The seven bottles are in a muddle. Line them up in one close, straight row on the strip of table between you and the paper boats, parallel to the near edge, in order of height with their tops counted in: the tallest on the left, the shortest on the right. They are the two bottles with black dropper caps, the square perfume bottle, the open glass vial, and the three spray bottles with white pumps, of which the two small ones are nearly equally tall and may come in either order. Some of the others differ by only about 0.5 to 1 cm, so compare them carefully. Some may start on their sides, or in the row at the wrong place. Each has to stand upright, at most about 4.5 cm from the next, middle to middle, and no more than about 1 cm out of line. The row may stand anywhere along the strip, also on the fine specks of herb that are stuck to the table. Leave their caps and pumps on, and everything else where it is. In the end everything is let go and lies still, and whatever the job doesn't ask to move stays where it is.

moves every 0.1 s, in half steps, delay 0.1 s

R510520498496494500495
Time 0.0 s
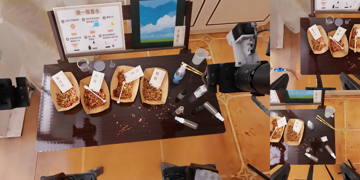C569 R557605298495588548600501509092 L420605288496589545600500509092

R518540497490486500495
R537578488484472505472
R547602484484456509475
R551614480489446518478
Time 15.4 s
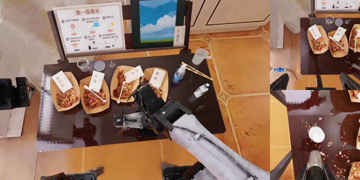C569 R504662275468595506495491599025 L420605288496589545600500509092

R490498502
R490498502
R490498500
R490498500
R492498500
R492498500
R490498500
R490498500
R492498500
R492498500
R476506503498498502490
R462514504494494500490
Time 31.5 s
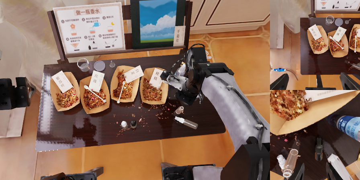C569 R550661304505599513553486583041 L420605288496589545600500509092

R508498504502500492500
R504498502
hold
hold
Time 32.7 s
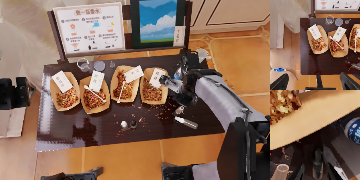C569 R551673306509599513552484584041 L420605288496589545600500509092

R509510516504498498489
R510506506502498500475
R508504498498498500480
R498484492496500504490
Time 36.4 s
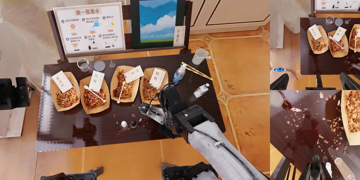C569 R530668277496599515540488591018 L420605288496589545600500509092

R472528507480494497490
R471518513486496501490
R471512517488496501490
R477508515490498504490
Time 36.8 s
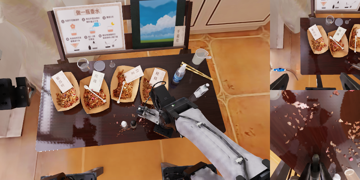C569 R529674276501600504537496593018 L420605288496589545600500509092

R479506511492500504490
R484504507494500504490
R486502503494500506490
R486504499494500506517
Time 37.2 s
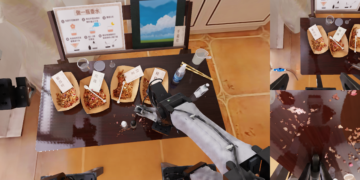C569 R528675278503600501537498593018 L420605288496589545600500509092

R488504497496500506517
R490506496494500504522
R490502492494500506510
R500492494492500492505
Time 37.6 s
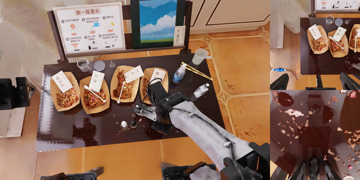C569 R528676278503600501537498593040 L420605288496589545600500509092

R510480498491500478500
R508474498487500469500
R506470500484502463500
R512476493480502457500
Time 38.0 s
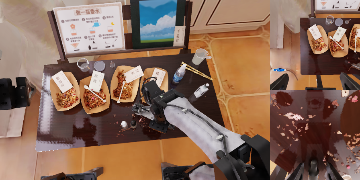C569 R526674280512599498535497594043 L420605288496589545600500509092

R521482485476504453500
R525484481476504455500
R527480479480504461500
R525478481485504471500
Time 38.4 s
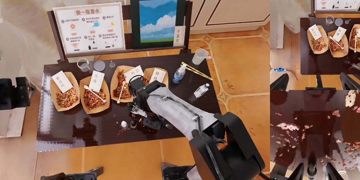C569 R526675280528596491535499594043 L420605288496589545600500509092

R523478481489504481500
R521478485491502486500
R517480487490502490500
R515482489490500490500
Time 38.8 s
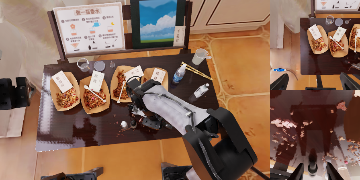C569 R527674279534594489536498593043 L420605288496589545600500509092

R513482489490500492500
R513482489490500492500
R513484489490500492500
R513484489490500492500
R512484491490500492500
R512484491490500492500
R513484489490500492500
R513484489490500492500
R513484489490500492500
R513484489490500492500
R527486473485504487500
R542488460479506483500
R546490458479508481500
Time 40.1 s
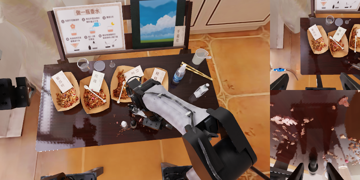C569 R528673278535593487537499593043 L420605288496589545600500509092

R546492458479508481500
R529508479490508490500
R514520501500508498500
R508518504502506500487
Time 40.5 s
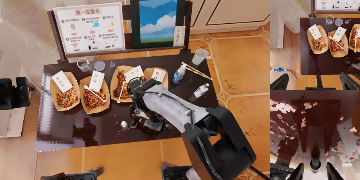C569 R530674277537592484538501592043 L420605288496589545600500509092

R506514504502504500487
R510508496498502498473
R512504491496502496480
R513466477486502499490
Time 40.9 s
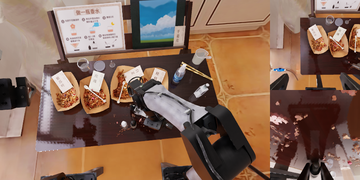C569 R529675278535593486539499592019 L420605288496589545600500509092

R512428462478502503493
R488404465479508531493
R461390476485514561493
R441406481492514592490
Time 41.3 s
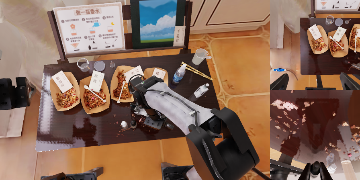C569 R528669277530594483541503591018 L420605288496589545600500509092

R427430481495508608490
R423462478505496616490
R419486482515486621490
R426488495534476624490
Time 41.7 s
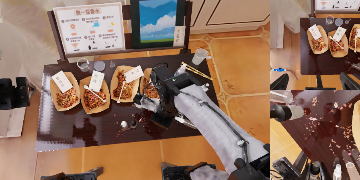C569 R523661276484597484544522587018 L420605288496589545600500509092

R429476511552472625490
R441460521573470621490
R451444524589468616490
R459440522601472605490
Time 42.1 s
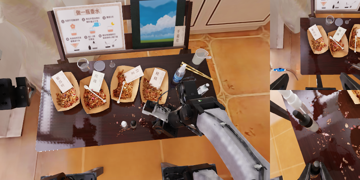C569 R518665273434575499525523594018 L420605288496589545600500509092

R465438516608474593490
R463452514591480570490
R461462516572482551490
R465468520552486534490
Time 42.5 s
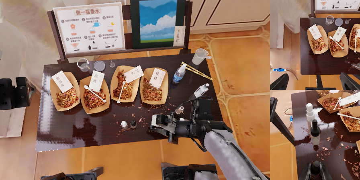C569 R515665273415551514516500599018 L420605288496589545600500509092

R471472519539490526490
R477472511525492521490
R484474505515494519490
R486472501509494516490
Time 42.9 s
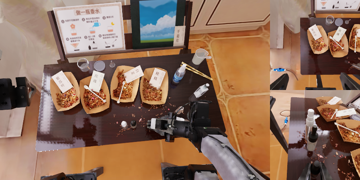C569 R513665275412543519514485598018 L420605288496589545600500509092

R486474497507494516490
R488476495505494516490
R488476495505494516490
R488478493505494516490
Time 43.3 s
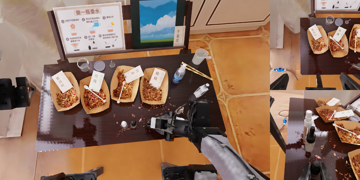C569 R512665276412542520514483598018 L420605288496589545600500509092

R488478493505494516490
R488478491505494516490
R488478491503494514490
R488478491503494514490
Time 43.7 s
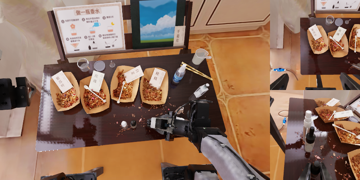C569 R512665277412542521515483597018 L420605288496589545600500509092

R488478491503494514490
R488478491505494514490
R488478491505492514490
R476472497507486514490
R466464500507480514490
R458466502505476514490
R457462510505476516490
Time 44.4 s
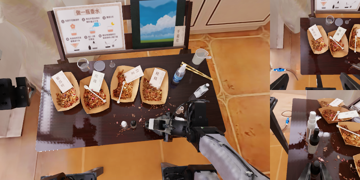C569 R510665275411542516510485598018 L420605288496589545600500509092

R461472510501480516490
R468478509499484514490
R476480509499488514490
R481478513499492514490
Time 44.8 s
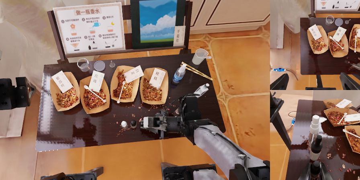C569 R506666275410543506502489599018 L420605288496589545600500509092

R485476513503494516490
R487472511505494516490
R488472507505494514514
R490474506505494514512
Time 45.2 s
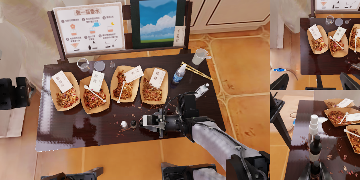C569 R505667276410543505501492600019 L420605288496589545600500509092

R490474504505494512540
R490476502505494512534
R500464502505496512519
R510454500505496512500
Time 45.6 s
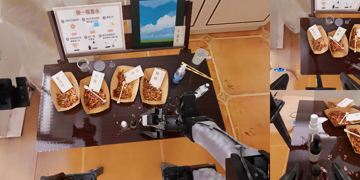C569 R505667276410543504501492600063 L420605288496589545600500509092

R532450509506502500500
R551448514506508490500
R581448526492524466500
R605456527477538443500
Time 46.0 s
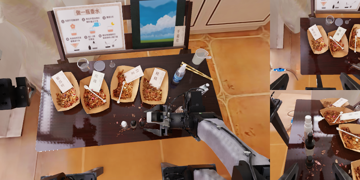C569 R511663279412547509505490599063 L420605288496589545600500509092

R629452530465550428487
R643450525458556422487
R644460513453558426493
R636470500453556434500
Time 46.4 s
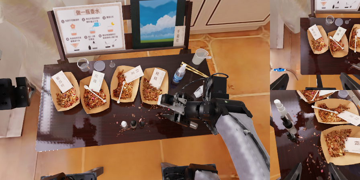C569 R530653289438575524527492596051 L420605288496589545600500509092

R609498489458546448500
R585520488464538460500
R549538486475526477500
R524540493487516487500
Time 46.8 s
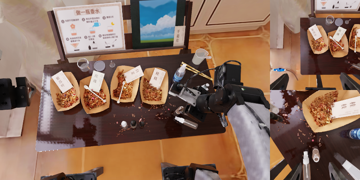C569 R546654290467593518547499588051 L420605288496589545600500509092

R510524496494510496500
R504518498498506498500
R502506504
R500502506
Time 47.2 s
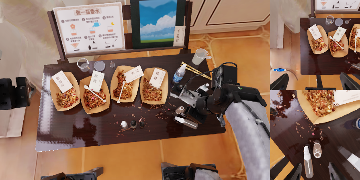C569 R548656289471595516550501586051 L420605288496589545600500509092

R498502504
R498502504
R496502504
R496502502
R496502502
R496502502
R496502502
R496502502
R496500502
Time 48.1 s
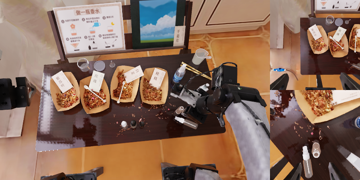C569 R548657289472595516551500586051 L420605288496589545600500509092

R496498504
R496496504
R496498502
R496498502
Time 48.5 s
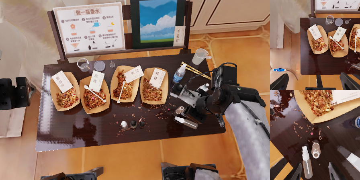C569 R548657289472595517551500586051 L420605288496589545600500509092

R496498502
R485514511504500510500
R473530521507498514500
R469546521505498514500
R469550523505498512500
R475538523508500510500
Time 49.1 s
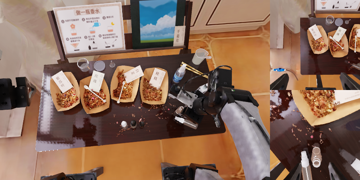C569 R547663290470594516551501586051 L420605288496589545600500509092

R481526523508500508500
R485512519508500508480
R487502515506498506480
R490500506504498506471
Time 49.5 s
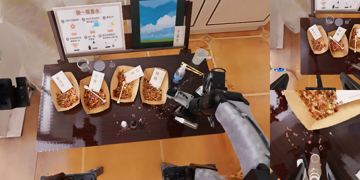C569 R545668291469593518552500586036 L420605288496589545600500509092

R492500500500498504480
R486472491498494506489
R483442485498490508490
R463422474504472504490
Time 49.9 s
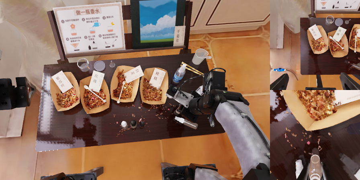C569 R545668292469593518552500586022 L420605288496589545600500509092

R444406463514454503490
R413420442522430501490
R395442425522418499490
R397480427518426501490
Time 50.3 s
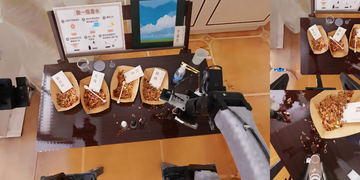C569 R535656287466592519526490596022 L420605288496589545600500509092

R409516432512440503490
R440538451504466502490
R457536480506482502490
R474512507510492504490
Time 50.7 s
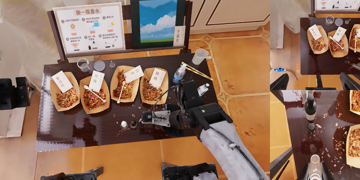C569 R524661276463592509502491600022 L420605288496589545600500509092

R483500515510498504490
R491494516508500504490
R494494510506500502490
R494496506
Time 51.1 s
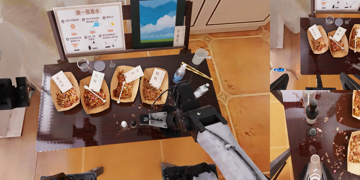C569 R522662277462592511500488599022 L420605288496589545600500509092

R496496506
R496496504
R496496504
R496496504
R496496504
R496496504
R498496504
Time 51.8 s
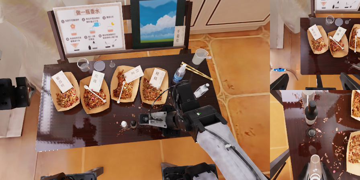C569 R522662277461592512500487599022 L420605288496589545600500509092

R498496504
R500498502
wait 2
R486502503498494500490
R472508505492488498490
R464514504488484495490
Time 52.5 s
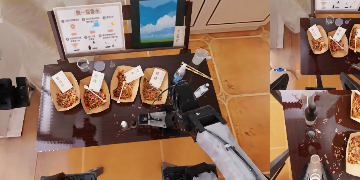C569 R520663276462592509497489599022 L420605288496589545600500509092

R461512510488484495490
R467504517492488498490
R473504517494492498490
R481504515496494498490
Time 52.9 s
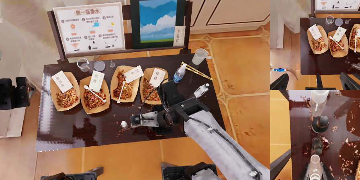C569 R516667276464593499490497599022 L420605288496589545600500509092

R485504513496496498490
R489498514
R494498510
R498500506498500500514
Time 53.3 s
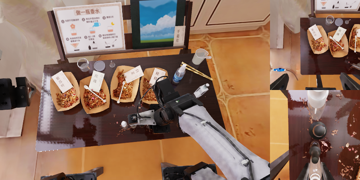C569 R514668277465594497488499599022 L420605288496589545600500509092

R500500504498500498509
R500502502498500498540 L516506501500506500500
R500500500498500498532 L530514501498512498500
R512474501498500496518 L564530501496524496495
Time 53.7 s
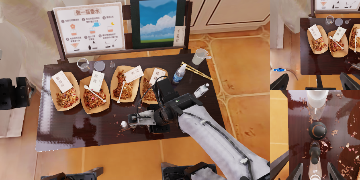C569 R514668277465594496488499599055 L420605288497589545600499508092

R524448501498500494500 L590542500496534496495
R555424525493526488500 L616550499498544494487
R586406540489550481500 L626552502500548492489
R618408553485574475500 L630556506502550490483
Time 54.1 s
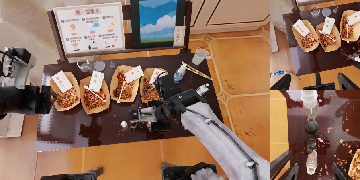C569 R517662280466594499494499600064 L435613287507592539599498487081

R634418550479586471500 L632558510503552488488
R644432551477590471492 L631558514505552488484
R648444553473590473492 L635556518507554486490
R650452555473588475495 L637558522507556484491
